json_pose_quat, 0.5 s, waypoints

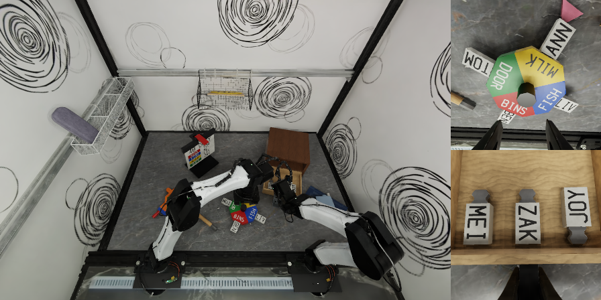R 269 -228 36, 54 -14 -83, -24 -97 0, 16. L 213 -36 115, -1 0 -100, 3 -100 0, 49. Camera -137 52 894, 64 -1 -77, 0 -100 1
{"right": {"position": [0.269, -0.228, 0.036], "rotation": [0.037, 0.949, -0.113, 0.290], "gripper": 0.016}, "left": {"position": [0.213, -0.036, 0.115], "rotation": [0.002, -1.000, -0.013, 0.005], "gripper": 0.049}}

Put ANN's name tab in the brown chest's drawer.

{"right": {"position": [0.264, -0.228, 0.034], "rotation": [0.036, 0.953, -0.114, 0.279], "gripper": 0.040}, "left": {"gripper": 0.050}}
